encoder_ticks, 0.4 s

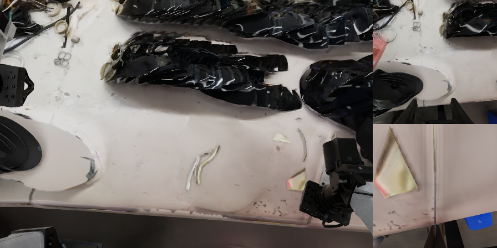R joints 4 76 38 -55 0 20, 175 -287 34, -5 1 -100, -27 -96 1, 2. L joints 12 78 98 -83 6 12, 281 342 307, 46 -1 -89, -2 -100 0, 45. Camera 10 -5 858, 39 5 -92, 12 -99 0
2094,2912,2481,1425,2045,2272,2,2186,2931,3158,1104,2117,2180,45

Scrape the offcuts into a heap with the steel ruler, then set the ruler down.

2096,2904,2475,1429,2040,2260,0,2186,2931,3158,1104,2117,2180,46
